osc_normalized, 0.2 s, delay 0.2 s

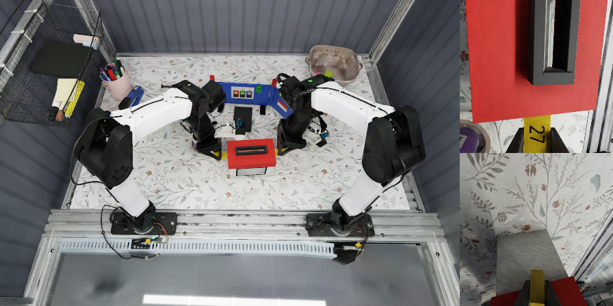R 210 -126 101, -26 28 -92, -97 -6 25, 9. L 196 75 105, -22 -32 -92, -96 -9 26, 21. Camera -196 23 840, 47 2 -88, 1 -100 -1

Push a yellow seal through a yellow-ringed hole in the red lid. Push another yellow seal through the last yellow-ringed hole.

[0.000, -0.013, 0.000, -0.003, 0.008, -0.005, 1.00, -0.002, 0.012, 0.000, 0.000, 0.000, 0.000, 1.00]
